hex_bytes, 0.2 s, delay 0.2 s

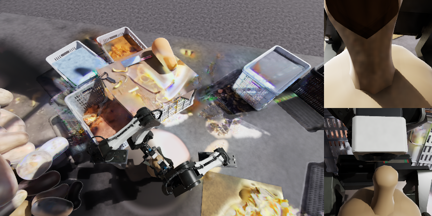R -25 995 187, -63 24 74, 75 -4 66, 80. L -31 1032 193, 67 28 -69, -71 -2 -70, 94. Camera 1268, 0 87 50, 100 0 0

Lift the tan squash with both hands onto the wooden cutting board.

7EB8047FF81F7EA8040077F77FD8057EC7FB8366C9
